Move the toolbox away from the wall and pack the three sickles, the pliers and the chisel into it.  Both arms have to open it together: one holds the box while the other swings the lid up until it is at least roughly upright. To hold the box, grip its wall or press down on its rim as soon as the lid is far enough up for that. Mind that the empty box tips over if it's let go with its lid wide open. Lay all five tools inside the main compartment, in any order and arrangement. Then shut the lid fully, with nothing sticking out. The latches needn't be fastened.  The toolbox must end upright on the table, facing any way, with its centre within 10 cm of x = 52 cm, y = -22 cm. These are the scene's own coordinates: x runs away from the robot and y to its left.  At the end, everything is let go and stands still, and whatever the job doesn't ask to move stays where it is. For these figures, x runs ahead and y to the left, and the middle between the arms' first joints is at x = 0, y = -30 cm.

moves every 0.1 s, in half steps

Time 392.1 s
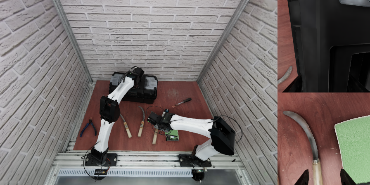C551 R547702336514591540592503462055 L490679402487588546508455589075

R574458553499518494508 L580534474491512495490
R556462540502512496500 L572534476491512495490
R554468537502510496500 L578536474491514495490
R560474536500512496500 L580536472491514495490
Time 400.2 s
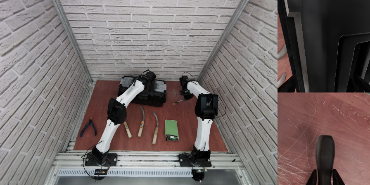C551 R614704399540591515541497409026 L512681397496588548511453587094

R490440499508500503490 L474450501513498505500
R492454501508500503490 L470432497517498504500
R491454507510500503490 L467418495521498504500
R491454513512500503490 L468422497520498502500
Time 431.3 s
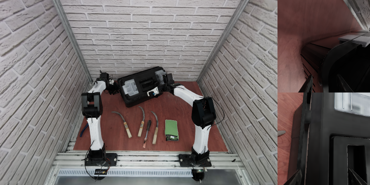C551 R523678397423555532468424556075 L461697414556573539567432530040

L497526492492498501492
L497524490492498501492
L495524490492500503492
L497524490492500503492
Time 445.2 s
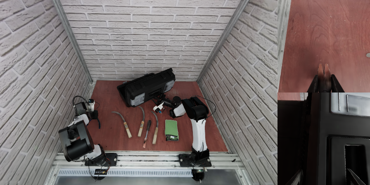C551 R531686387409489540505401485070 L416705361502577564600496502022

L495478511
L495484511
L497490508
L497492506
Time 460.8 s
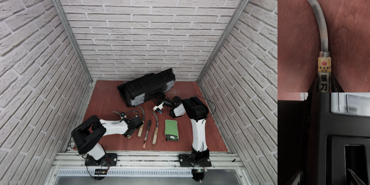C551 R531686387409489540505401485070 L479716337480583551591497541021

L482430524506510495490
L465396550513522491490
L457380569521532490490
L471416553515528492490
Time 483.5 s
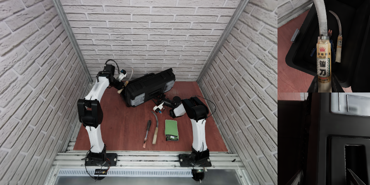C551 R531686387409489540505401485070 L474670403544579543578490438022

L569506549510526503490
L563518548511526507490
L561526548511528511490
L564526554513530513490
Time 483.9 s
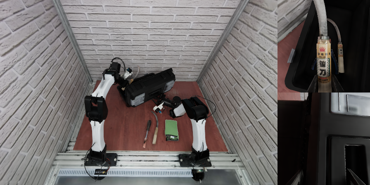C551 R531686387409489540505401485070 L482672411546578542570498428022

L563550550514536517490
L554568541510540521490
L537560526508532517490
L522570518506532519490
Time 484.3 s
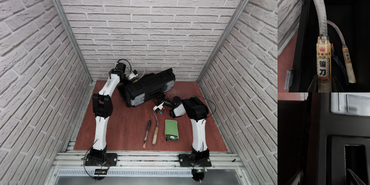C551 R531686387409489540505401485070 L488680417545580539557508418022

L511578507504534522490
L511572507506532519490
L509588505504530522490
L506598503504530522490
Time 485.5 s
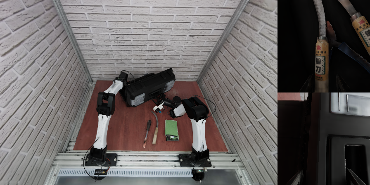C551 R531686387409489540505401485070 L485709418535588531528522407039

L522522502
L522522502
L522522502
L523478492493498491500
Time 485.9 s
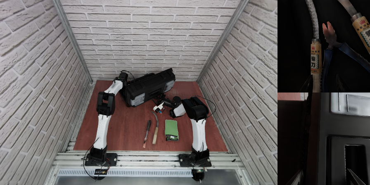C551 R531686387409489540505401485070 L485709418535588532528523407039

L526432483488492485500
L534404476481482474500
L543388469478474464500
L527394449475470456500
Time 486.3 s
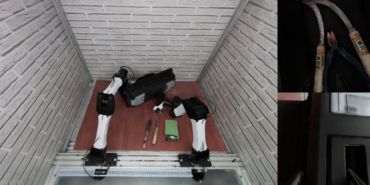C551 R531686387409489540505401485070 L487699419539587532535518408039

L509394433475468452500
L484404427483472455500
L465416437492474461500
L452434449498478466500
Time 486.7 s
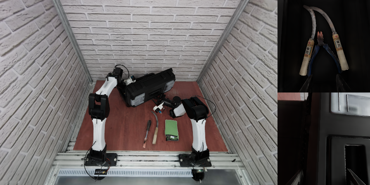C551 R531686387409489540505401485070 L482686406549582530551501414039

L471454473503486474500
L475462470506490477521
L472466465510490477521
L463464450510488477512
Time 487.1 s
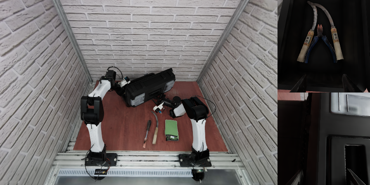C551 R531686387409489540505401485070 L474684398552579533558496419059

L471456469512490481500
L475456468514490480500
L482466458514490478500
L479480434510488477500
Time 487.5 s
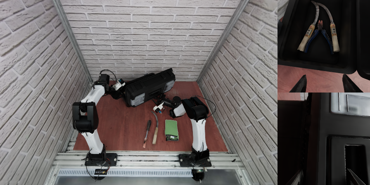C551 R531686387409489540505401485070 L467682389554574539563495423060

L485476455510490481500
L494474458514488482500
L503482451516488482500
L505494429512484481500
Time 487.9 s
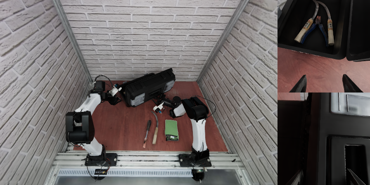C551 R531686387409489540505401485070 L464683378554570546569494427060

L503484453512488483500
L514482462514486484500
L524490457514484484500
L532504436510482485500
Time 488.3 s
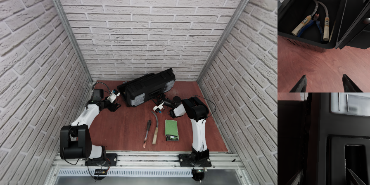C551 R531686387409489540505401485070 L464684366554566553574493433060

L526494457509484487500
L535490466511484489500
L541496468509480491500
L551510448507478491500
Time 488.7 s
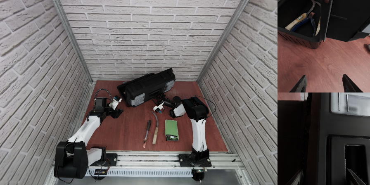C551 R531686387409489540505401485070 L470686356552563558578493437060

L537500466505480493500
L536498474505476493500
L544500475506474495500
L558510460504476496500
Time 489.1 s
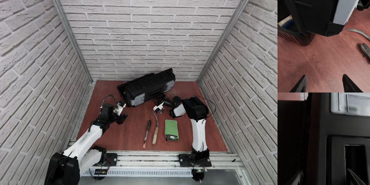C551 R531686387409489540505401485070 L478689347549562561581494441060

L540504474503476494500
L537502484503470494500
L543502484504468496500
L559508472502470496500
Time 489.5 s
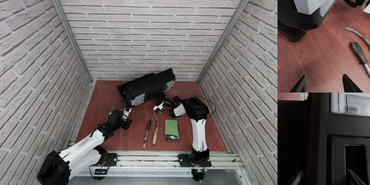C551 R531686387409489540505401485070 L488691340546563563584494446060

L541504484502472496500
L537508490502466496500
L547506489502466496500
L568506481500468496500
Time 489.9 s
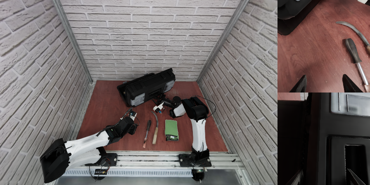C551 R531686387409489540505401485070 L496696333538567564588496452060

L556490494503472494500
L558482500503470492500
L562488494501470494500
L573500484498472496500
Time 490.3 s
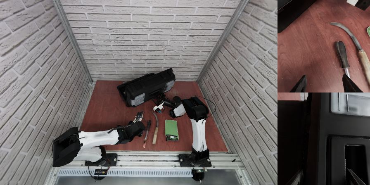C551 R531686387409489540505401485070 L507696331532567567591496460060

L557504484498476498500
L541508490498476498500
L531510493498478500500
L533512491498482500500
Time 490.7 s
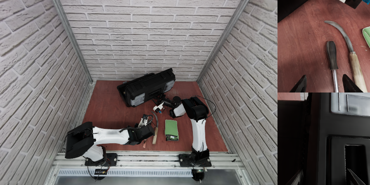C551 R531686387409489540505401485070 L515699328527569567594495467060

L529510491498484500500
L523508492500486500500
L521506494500488502500
L517506494500490502500
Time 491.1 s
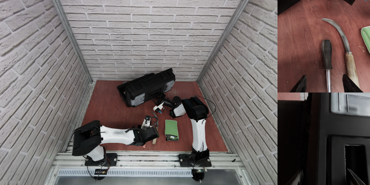C551 R531686387409489540505401485070 L519700327524570567596494471060

L517506494500492502500
L516506494500492502500
L517508494500492504500
L514506495502494504500
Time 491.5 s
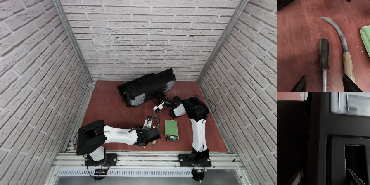C551 R531686387409489540505401485070 L521701326523571566596494473060

L510502497502496504500
L504500498504496504500
L504500500504496502500
hold
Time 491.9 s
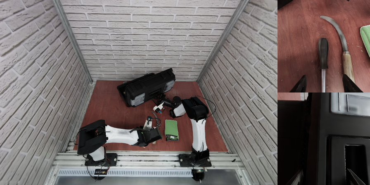C551 R531686387409489540505401485070 L521701326522571566596494474060

L504500500
L504500500
L504500500
L504500500
L504500500
L504500500
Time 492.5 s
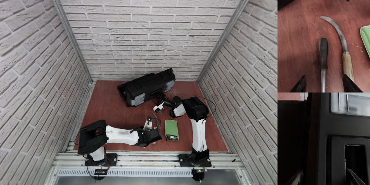C551 R531686387409489540505401485070 L522702326522571567597495474060

hold
hold
hold
hold
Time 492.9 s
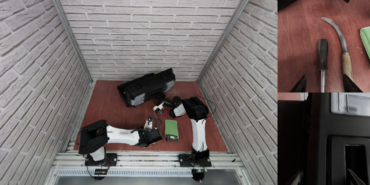C551 R531686387409489540505401485070 L522701326521570568597495475060

hold
hold
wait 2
L504524518
L504548536
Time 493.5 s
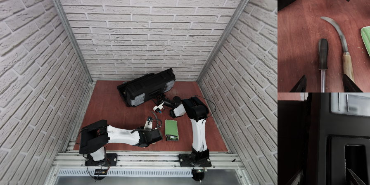C551 R531686387409489540505401485070 L522703327520570568597496475060

L506552540
L504558540
L510556535
L513548529498506496500
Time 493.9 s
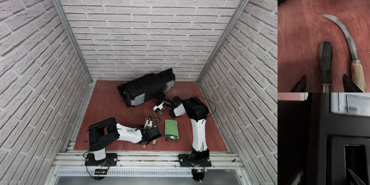C551 R531686387409489540505401485070 L522711333518570569597498477060

L510538521498506496500
L510526515499506494500
L509522513499504494500
L503522508498504496460
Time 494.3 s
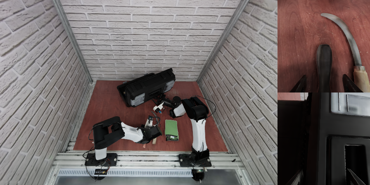C551 R531686387409489540505401485070 L524715335519570569597497476060

L499518506498502498460
L498510502498504498460
L496508502498502498474
L496510502498502498475
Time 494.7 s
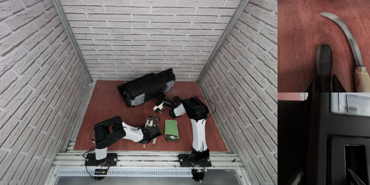C551 R531686387409489540505401485070 L524716335519570569597497476026

L496510502498502498475
L468484503497502494490
L438458504497504492490
L410456505497504492490
L408456507499504490490
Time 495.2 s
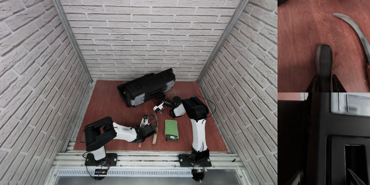C551 R531686387409489540505401485070 L514712336520570568597495477026

L418468506501506488490
L444484502499508490490
L448484505501508488490
L449480509502510484490
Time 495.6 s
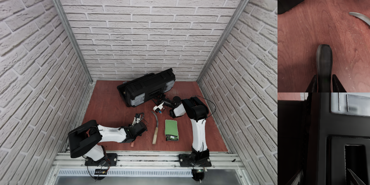C551 R531686387409489540505401485070 L502711336520571567597495477026

L437478511504510483490
L453478509504510483490
L471474511506512483490
L479476512505514485490
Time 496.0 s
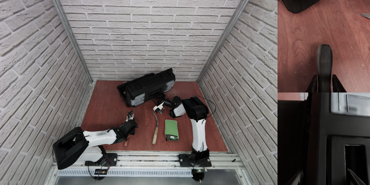C551 R531686387409489540505401485070 L489709337523571567597491477026

L477476514507512485490
L483476512507512485490
L489482507505512487490
L494484505505512489490
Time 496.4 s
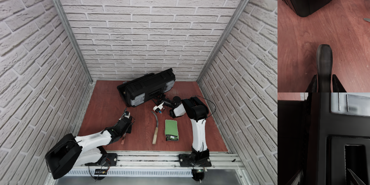C551 R531686387409489540505401485070 L484707339526569567596487476026

L494486505505512491490
L494486503505510491490
L492488503503510492490
L492486503503510492490
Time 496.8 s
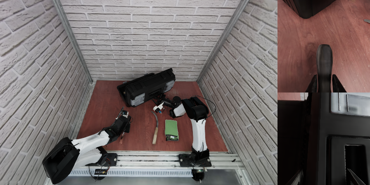C551 R531686387409489540505401485070 L482706340528569567596486475026

L498488502505510491490
L504490500505508491490
L508492499505508493490
L508490501505506493490
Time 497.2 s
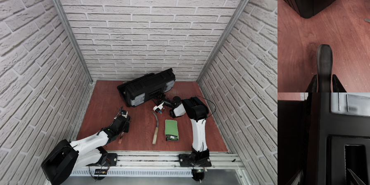C551 R531686387409489540505401485070 L481706340528569566595486474026

L508490501505506493490
L508490501505506491490
L508490503505506491490
L508488503505506491490
L508488503507506493490
L508488503507504493490
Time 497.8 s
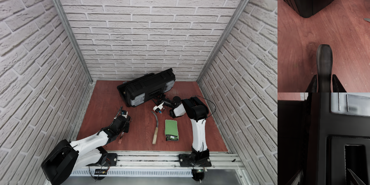C551 R531686387409489540505401485070 L481706340529570566595486473026

L506488503507504493490
L506488503507504493490
L505488506507504493490
L506488503507504493490
L506488503507504493490
L506488503507504491490
L506488503507504491490
L506488503507504491490
L509486505507504491490
L509486505507504491490
L509486505507504491490
L509486505507504491490
L509486505507504491490
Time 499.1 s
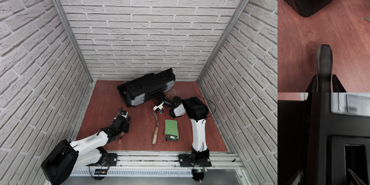C551 R531686387409489540505401485070 L481707339529570566595486473026

L509486505507504493490
L507486507507504493490
L507490505506502495490
L505492506
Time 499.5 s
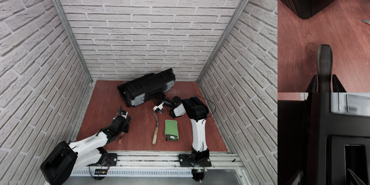C551 R531686387409489540505401485070 L481706340531568566595484471026

L504494504
L504494504
L482482516503504494490
L457468531505506491490
L440458538505508489490
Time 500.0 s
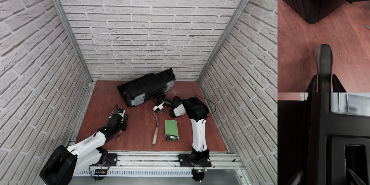C551 R531686387409489540505401485070 L475703344531565569595482475026

L462472520503514494490
L469458529501526490490
L463434550503532486490
L456408585506534481490
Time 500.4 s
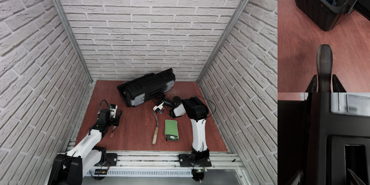C551 R531686387409489540505401485070 L462697351533564569594478475026

L474398595508540479490
L510406597506550479490
L532410597504552478490
L547426586502548480490
